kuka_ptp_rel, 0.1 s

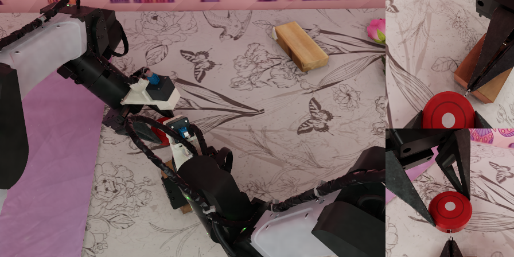R joints 54 119 50 45 24 10, 350 61 57, 82 43 -38, 47 -88 1, 3. L joints -13 139 112 -74 47 105, 394 87 64, -28 -68 -68, -92 39 -1, 50. Camera -3 -1 703, 53 5 -85, 2 -100 -4

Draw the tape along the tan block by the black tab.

R: PTP_REL {A1 1.38, A2 -3.05, A3 -4.22, A4 0.69, A5 1.31, A6 0.71}
R: GRIP(0.0)
L: PTP_REL {A1 0.00, A2 0.00, A3 0.02, A4 -0.03, A5 0.06, A6 -0.02}
L: GRIP(8.9)
